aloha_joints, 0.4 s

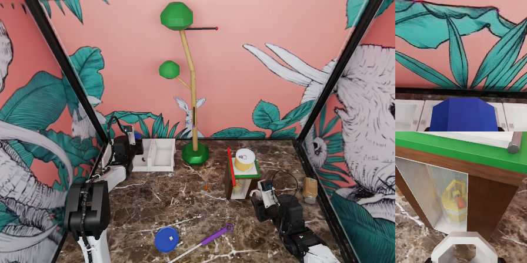R joints 14 57 25 3 -5 -4, 314 -211 142, 81 29 -50, 34 -94 1, 45. L joints 4 120 81 20 1 0, 608 334 160, 94 3 -33, 3 -100 1, 46. Camera -48 15 882, 70 1 -71, 0 -100 -1
[0.062, 2.097, 1.406, 0.357, 0.025, 0.002, 0.50, 0.237, 0.999, 0.435, 0.048, -0.093, -0.067, 0.50]

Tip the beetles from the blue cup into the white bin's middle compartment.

[-0.013, 1.960, 1.699, -0.649, -0.078, -0.098, 0.00, 0.237, 0.999, 0.435, 0.048, -0.093, -0.067, 0.00]
